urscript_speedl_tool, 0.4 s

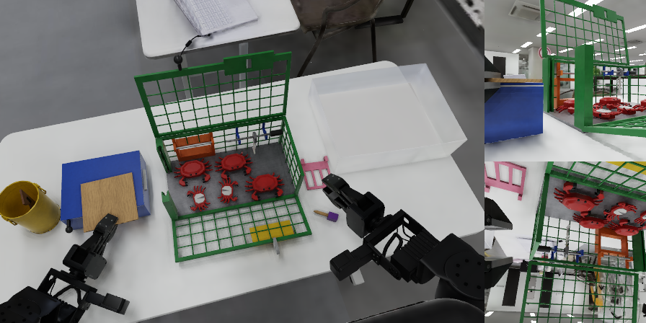R 192 714 320, -54 29 79, -20 -96 21, 29. L -299 788 263, 39 0 92, 0 100 0, 4. Camera 863, 0 88 47, 100 0 0

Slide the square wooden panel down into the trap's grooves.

speedl(in_tool([0.000, 0.000, 0.000, 0.00, 0.00, 0.00]), a=5) # right
rq_move(187) # right
speedl(in_tool([0.004, -0.087, 0.007, 0.00, -0.08, -0.12]), a=5) # left
rq_move(255) # left
